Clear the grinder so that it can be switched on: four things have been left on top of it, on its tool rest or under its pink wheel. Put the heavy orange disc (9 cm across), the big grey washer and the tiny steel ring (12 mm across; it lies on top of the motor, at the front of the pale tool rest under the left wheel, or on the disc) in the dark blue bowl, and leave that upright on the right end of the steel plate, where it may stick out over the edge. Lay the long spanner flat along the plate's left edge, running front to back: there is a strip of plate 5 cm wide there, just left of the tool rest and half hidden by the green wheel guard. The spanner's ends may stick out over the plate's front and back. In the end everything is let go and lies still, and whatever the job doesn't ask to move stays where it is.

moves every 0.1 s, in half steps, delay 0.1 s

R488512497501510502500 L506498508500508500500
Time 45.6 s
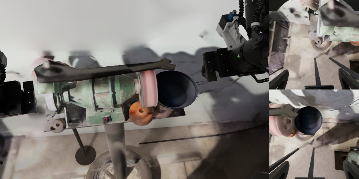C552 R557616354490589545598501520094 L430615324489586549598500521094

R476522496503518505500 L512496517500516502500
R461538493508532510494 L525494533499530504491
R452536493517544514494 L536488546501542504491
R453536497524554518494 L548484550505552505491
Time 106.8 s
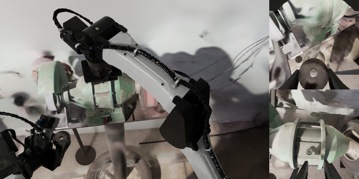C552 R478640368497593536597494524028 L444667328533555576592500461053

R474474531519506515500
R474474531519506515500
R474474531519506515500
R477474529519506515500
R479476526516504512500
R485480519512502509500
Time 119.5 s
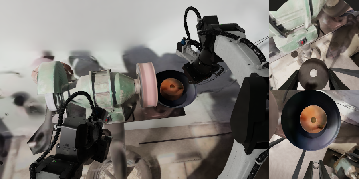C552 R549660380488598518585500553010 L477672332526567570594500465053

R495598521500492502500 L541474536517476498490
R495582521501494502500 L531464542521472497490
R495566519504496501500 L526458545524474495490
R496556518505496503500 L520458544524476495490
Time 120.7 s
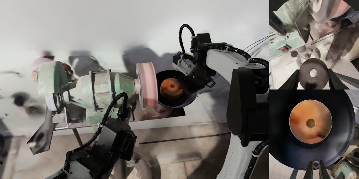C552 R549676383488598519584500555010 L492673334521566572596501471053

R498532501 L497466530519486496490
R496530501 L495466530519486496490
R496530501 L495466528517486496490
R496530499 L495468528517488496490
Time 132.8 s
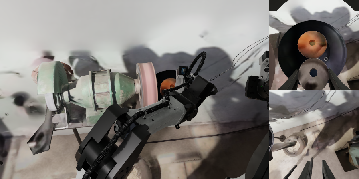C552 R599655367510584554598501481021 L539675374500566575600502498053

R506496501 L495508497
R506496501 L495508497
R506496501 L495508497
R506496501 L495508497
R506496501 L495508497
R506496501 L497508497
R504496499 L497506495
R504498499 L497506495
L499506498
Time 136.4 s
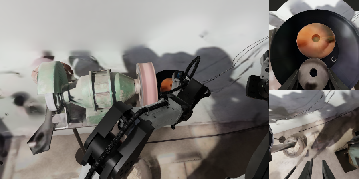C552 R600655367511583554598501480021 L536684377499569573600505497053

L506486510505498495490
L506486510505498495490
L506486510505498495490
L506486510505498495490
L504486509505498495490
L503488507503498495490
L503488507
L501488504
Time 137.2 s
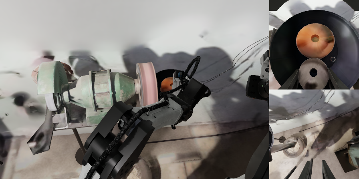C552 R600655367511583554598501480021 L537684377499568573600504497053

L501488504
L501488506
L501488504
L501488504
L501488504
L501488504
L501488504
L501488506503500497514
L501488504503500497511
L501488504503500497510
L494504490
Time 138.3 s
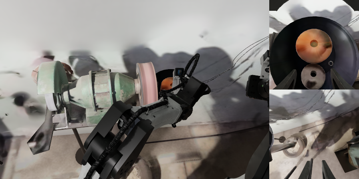C552 R600655367511583554598501480021 L538682380502565576600500498064

L493516478491502510500
L492520473489502512500
L490522471487502511500
L490524471487502511500
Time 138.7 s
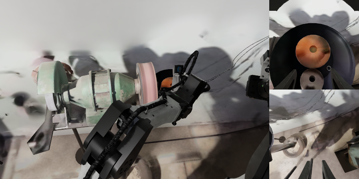C552 R600655367511583554598501480021 L539680382503563578600498498064

L492512463487502513500
L494500457487502513500
L498482438487502513500
L499466418485502513500
L499450391486500515500
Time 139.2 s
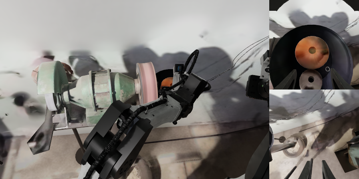C552 R600655367511583554598501480021 L539679381503563578600497498064

L497432374487500513500
L484440369488500516500
L468466377485498519500
L456492393484496523500
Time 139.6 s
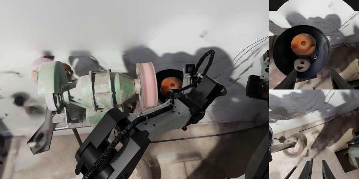C552 R600655367511583554598501480021 L546666370507561579600493496064

L453508404484496525500
L453516423484496525500
L454512427484496523500
L453508431487498521500
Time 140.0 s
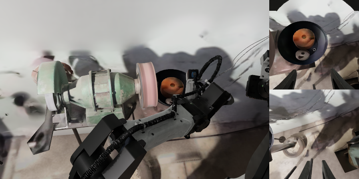C552 R600655367511583554598501480021 L546664362506562578600494497064

L453504429487498521500
L455502430489500522500
L458502433489500522500
L454508434488498524500
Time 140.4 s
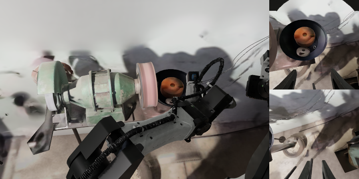C552 R600655367511583554598501480021 L545663358506563578600493497064

L454510436488498524500
L453510437488498524500
L452510443488500524500
L453510448489500522500
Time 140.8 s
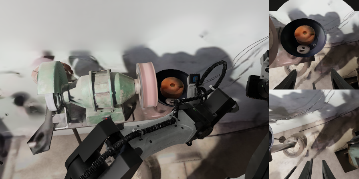C552 R600655367511583554598501480021 L545662356506563578600494498064

L452512452489500522500
L453512454489500522500
L457514455489500522500
L457512455489500522500
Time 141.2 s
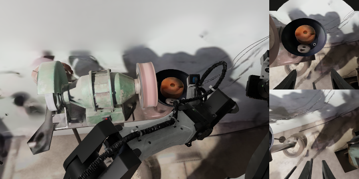C552 R600655367511583554598501480021 L545662355506563578600494498064

L457512455489500522500
L457512455489500522500
L457512455489500522500
L457512455489500522500
L460512460489500522500
L466514469490500518500
L472520479490500516500
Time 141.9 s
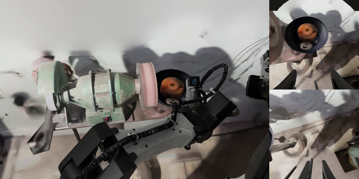C552 R600655367511583554598501480021 L543661352504564577600496498064

L473524483490500516500
L475524484490500516500
L477522486492500515500
L477520486492500515500
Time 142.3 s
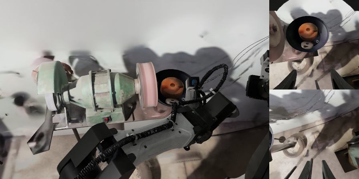C552 R600655367511583554598501480021 L542661351503564577600497498064

L479520487492500515500
L479518487493500513500
L480520487493500513500
L480518487493500513500
L480518487493500513500
L480518487493500513500
L480518487493500513500
L480518487493500513500
L480518487493500513500
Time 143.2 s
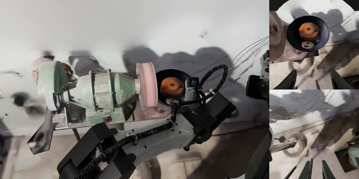C552 R600655367511583554598501480021 L542661351503564577600498498064

L482516488493500513500
L486512490494500509500
L491508494497500505500
L497504495
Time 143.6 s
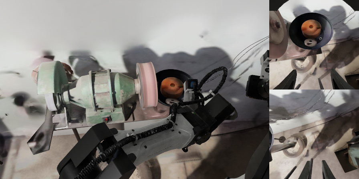C552 R600655367511583554598501480021 L540663350500566575600502498064

L497504495
L499504498
L499502498
L497502497
L497504497
L499502498
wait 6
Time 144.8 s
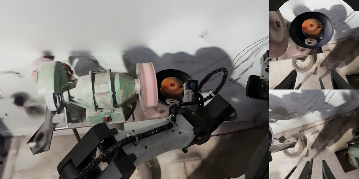C552 R600655367511583554598501480021 L540663350499566575600503498064

hold
hold
hold
hold
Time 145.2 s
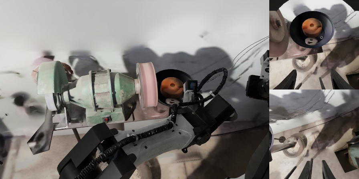C552 R600655367511583554598501480021 L539663349499567575600503498064

hold
hold
hold
hold
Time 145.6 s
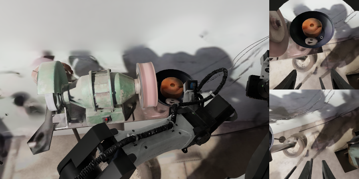C552 R600655367511583554598501480021 L539663349499567575600503498064

done
